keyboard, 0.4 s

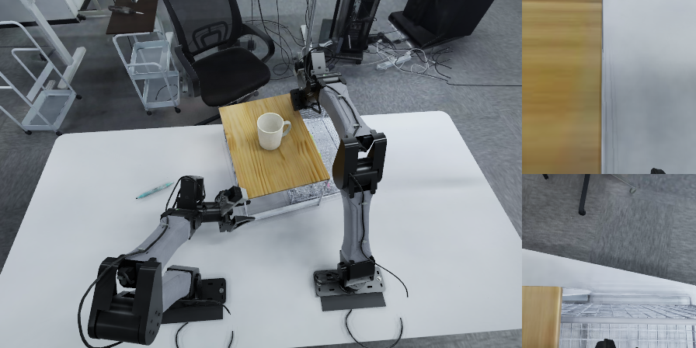R 129 681 707, -15 81 57, 96 -1 27, 0. L -47 745 327, 89 40 21, 24 -2 -97, 53. Camera 854, -1 85 52, 100 1 0

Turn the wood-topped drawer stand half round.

R> d10 r28 s27 e7 j7 L> a8 r5 s17 k1 e3 l1 z22
